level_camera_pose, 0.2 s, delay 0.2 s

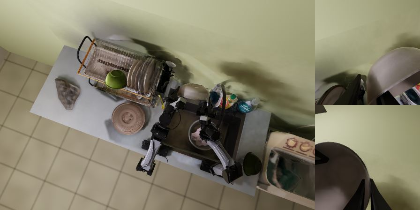R 262 987 256, -7 -70 71, 92 -31 -22, 12. L 122 963 300, 48 -19 86, 86 32 -41, 31. Camera 1535, 0 97 22, 100 0 0
R566747314493430571592469478012 L531741325548481586586532459031

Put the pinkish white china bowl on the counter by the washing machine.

R567744311495426567593473476000 L523749320543480588587535465032
